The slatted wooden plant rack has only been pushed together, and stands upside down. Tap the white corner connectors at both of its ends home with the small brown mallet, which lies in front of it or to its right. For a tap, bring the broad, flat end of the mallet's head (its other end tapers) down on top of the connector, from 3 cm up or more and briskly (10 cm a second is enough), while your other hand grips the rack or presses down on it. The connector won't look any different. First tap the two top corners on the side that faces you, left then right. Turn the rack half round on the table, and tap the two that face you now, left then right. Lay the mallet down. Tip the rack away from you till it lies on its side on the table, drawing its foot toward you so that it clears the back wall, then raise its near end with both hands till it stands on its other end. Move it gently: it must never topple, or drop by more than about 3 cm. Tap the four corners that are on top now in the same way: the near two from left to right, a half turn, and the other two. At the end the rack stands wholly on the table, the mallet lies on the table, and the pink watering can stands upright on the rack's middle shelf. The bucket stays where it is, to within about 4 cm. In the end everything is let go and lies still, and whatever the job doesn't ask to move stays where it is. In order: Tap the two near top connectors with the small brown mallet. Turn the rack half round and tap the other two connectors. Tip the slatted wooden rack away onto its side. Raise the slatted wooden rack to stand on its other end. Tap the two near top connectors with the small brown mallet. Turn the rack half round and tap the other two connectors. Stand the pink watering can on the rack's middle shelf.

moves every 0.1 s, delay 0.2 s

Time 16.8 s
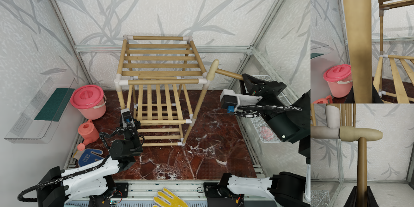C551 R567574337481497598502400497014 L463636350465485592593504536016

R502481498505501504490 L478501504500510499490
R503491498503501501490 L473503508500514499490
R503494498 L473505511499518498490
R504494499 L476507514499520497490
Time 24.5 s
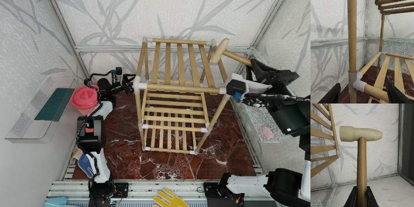C551 R567564338482485597512402487014 L477640407589484542542493409067

L484483458511469497495
L480486457509469497495
L478488456509468497500
L476489454509469496500
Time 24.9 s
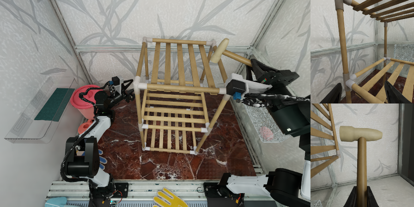C551 R567564338482485597512402487014 L475634390575477562563499423063

L476490453510469496500
L474492454511470495500
L473495455511470494500
L472497455511470493500
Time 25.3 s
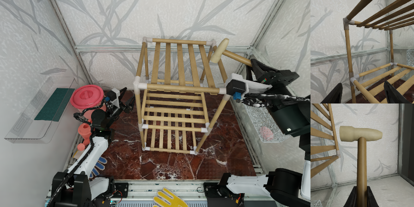C551 R567564338482485597512402487014 L471630372556467576581503441062

L471499453511470493500
L473501449510472491500
L475504446508473489500
L485508451501479489500
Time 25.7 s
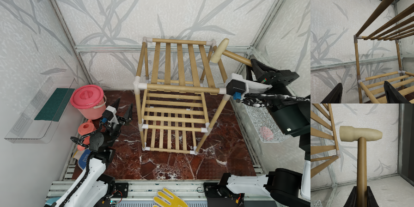C551 R567564338482485597512402487014 L467627353536453580592503461062

L491509456496483490500
L501513470487486496500
L508516477482487501500
L510516489479482507500
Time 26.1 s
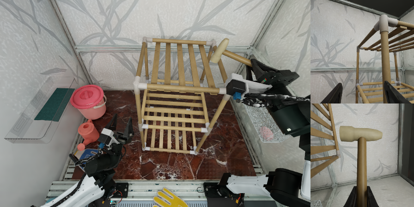C551 R567564338482485597512402487014 L469625333525444579594493466062

L513514498478478511500
L510513508479474513500
L506514511481475511500
L500514514485478507500
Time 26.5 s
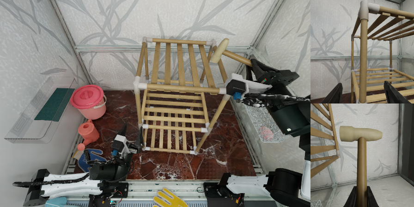C551 R567564338482485597512402487014 L480630327524462589596496473062

L499513514488482505500
L497509514492487503500
L496506515494491502500
L495502510496494500500
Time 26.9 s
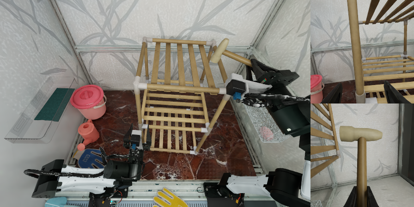C551 R567564338482485597512402487014 L485635331509478597600505492062

L498501506498497501500
L501501502
hold
hold
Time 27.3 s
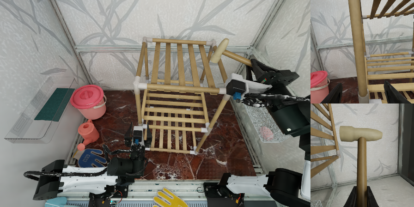C551 R567564338482485597512402487014 L484636334503481598600506498062

hold
L498498513499494499500
L497496525500488497500
L497495531500486497500
